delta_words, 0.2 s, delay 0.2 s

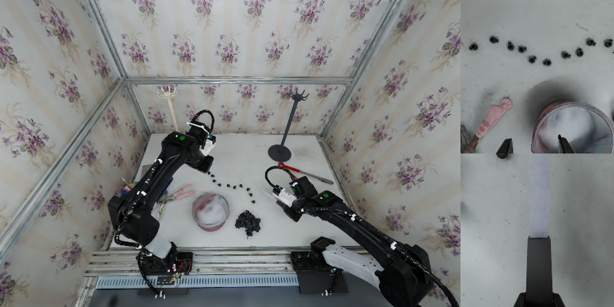R 261 779 354, -19 92 34, 65 -15 75, 17. L -98 634 469, 16 93 33, 89 1 -45, 35. Camera 874, 1 76 65, 100 -1 0

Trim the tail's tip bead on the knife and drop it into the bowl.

R left 55 up 40 away 31 tipaway 25 ccw 29 tipright 16 close 17 L left 42 down 89 away 94 tipaway 3 ccw 5 tipright 1 close 1
